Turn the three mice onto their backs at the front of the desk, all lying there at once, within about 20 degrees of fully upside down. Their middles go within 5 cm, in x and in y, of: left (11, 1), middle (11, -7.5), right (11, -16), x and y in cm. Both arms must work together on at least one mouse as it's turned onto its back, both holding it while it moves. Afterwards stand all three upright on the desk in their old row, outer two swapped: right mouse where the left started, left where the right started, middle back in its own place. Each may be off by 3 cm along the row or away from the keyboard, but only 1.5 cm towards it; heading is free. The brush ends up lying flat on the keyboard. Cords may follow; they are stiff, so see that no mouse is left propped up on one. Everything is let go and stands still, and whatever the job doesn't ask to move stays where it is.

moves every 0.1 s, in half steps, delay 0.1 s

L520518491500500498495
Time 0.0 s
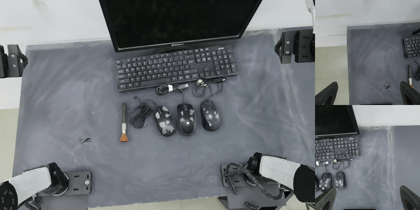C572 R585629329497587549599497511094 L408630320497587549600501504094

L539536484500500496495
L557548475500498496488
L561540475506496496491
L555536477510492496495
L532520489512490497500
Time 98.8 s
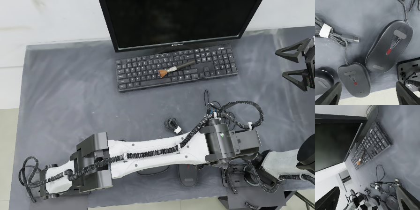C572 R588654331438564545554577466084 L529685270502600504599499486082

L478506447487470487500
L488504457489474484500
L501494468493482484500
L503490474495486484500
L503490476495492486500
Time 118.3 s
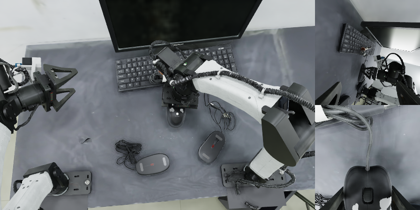C572 R518694311492600496600508500062 L442659318571545554534411529083

R545522486507504486490
R539514488507504488490
R534506492505502488490
R532504493506502490490
R534504492504502490490
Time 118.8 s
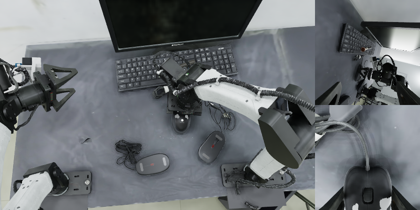C572 R520699310494600498600506499062 L442659318571545554534411529083

R535506488503502488490
R536504490503502488490
R536504490503502488490
R536504490504502490490
R534498492504502490490
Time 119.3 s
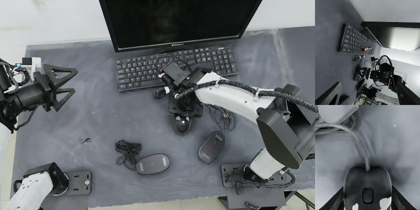C572 R522702309494600498600506499062 L442659318571545554534411529083

R534498492501502488490
R534498492499502486490
R534498492499502486490
R534498492499502486490
R534498492499502486490
R532498493499502486490
R530498491499502488490
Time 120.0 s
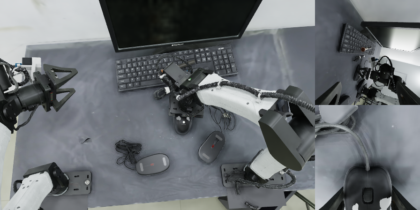C572 R523702309495600500600505499062 L442659318571545554534411529083

R522498489498500490490
R514498489498500494490
R506498494
hold
R496496500
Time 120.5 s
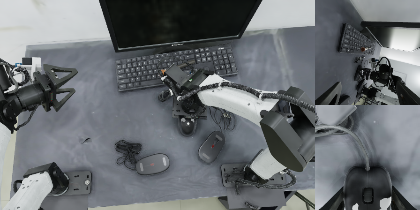C572 R526702308501600499600499499062 L442659318572545554534411529083

R494496500
R494498500
R496498502
R496500502
R496500502
R496500500
R496500500
R496500500
R496500500
R496500500
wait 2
R496500502500500502515
R496500502500500502515
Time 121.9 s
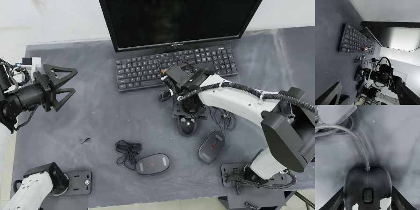C572 R526702308501600499600499499064 L442659318572545554534411529083

R498500502500500502512
hold
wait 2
R496478500506500508500
R496456502513500513500
R498418500517506517500
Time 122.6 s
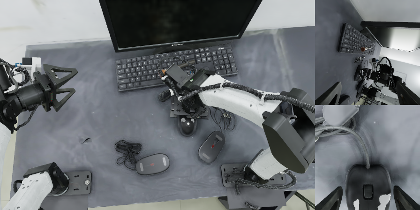C572 R526699308497600503600503499076 L442659318572545554534411529083

R500394498517512517500
R519412469505526512500
R530434447494538508500
R540466422486544505505
R546490408482548503505
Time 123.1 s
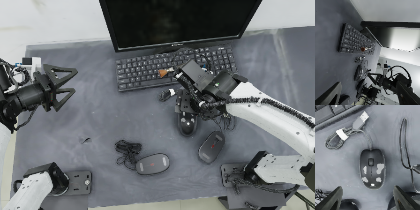C572 R527680305484598514597518485078 L442659318572545554534411529083

R542510422480538499500
R543512424482538499500
R541510424482542503500
R537510432484534501500
R537520436486532501500
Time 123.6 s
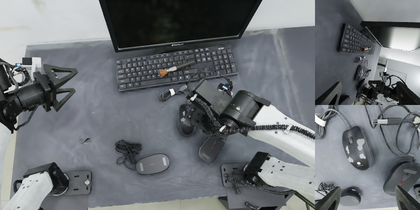C572 R535680290481598511590521462080 L442659318572545554534411529083

R531534442488528497500
R531542442488524495500
R526534453492522496500
R521526469494518496500
R517524475496514496500
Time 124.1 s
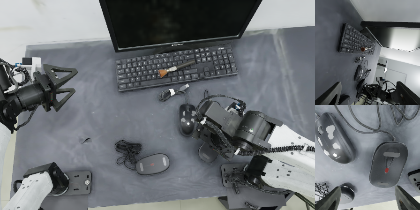C572 R539685281481598508584521450080 L442659318572545554534411529083

R515524483496512496500
R513524485498508494500
R510522490500508496500
R508520490500506496500
R508520492502506496500
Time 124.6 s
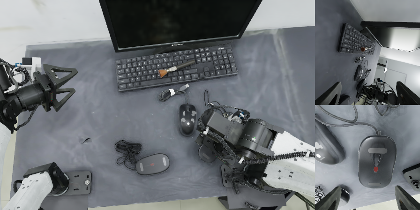C572 R541688277482598506582518446080 L442659318572545554534411529083

R508518494502504496500
R506514500502504496500
R506510504504504496500
R504508506504502496500
R504508506
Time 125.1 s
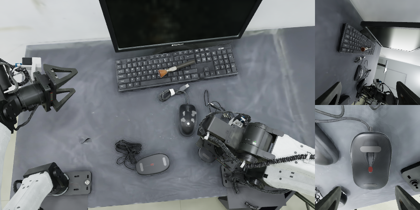C572 R542690276482598506581519444080 L442659318572545554534411529083

R504508506504500494500
R506508506504500494500
R506508506504500494500
R506508504
R502504504
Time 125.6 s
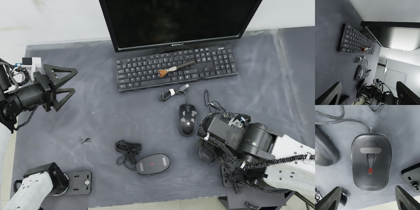C572 R542690276483598508581519444080 L442659318572545554534411529083

hold
hold
hold
hold
hold
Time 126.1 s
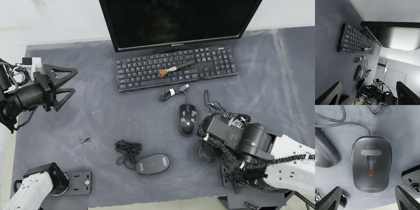C572 R542690276483598509581519445080 L442659318572545554534411529083

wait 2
R500506500498500498500
R498514502496500494500
R498526502494500490500
R500534502491500486500
R500526502496500492500
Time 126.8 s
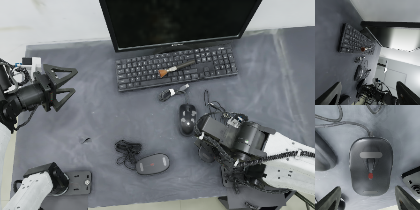C572 R542694277489599506582513444080 L442659318572545554534411529083

R502524500496498492500
R502520500496498494500
R502524500494498492500
R504522498496498492500
R504518498496498494500
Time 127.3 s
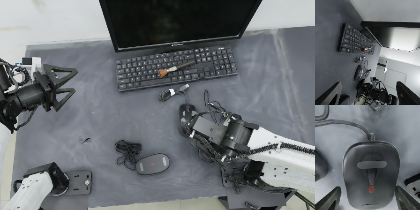C572 R541698277495600503583506444080 L442659318572545554534411529083

R506518498496498492500
R508520498494500490500
R508520498494500492500
R508514498496500494500
R506508498
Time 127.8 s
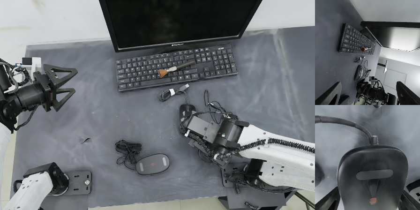C572 R541701277498600501583502444080 L442659318572545554534411529083

R508506496
R508504496
R510504496
R510504496
R510504496
R508502496
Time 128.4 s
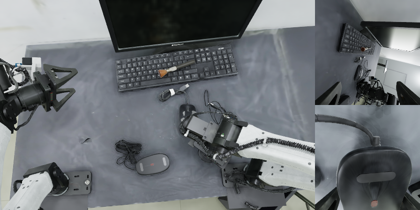C572 R541702277499600501583501444080 L442659318572545554534411529083

R506502498
R506500498
R506500498
R504500496
R504500496
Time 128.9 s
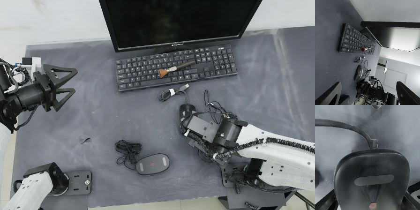C572 R542702277499600500583501444080 L442659318572545554534411529083

R504500496
R504500496
hold
hold
hold
hold
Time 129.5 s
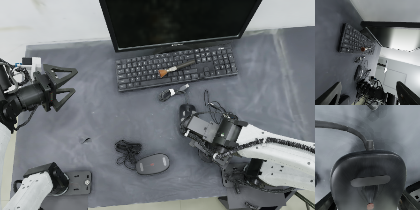C572 R542702277500600500583500444080 L442659318572545554534411529083

hold
R498500500500500502468
R498500500500500502468
R498498500500500502483
R498498500500500502488
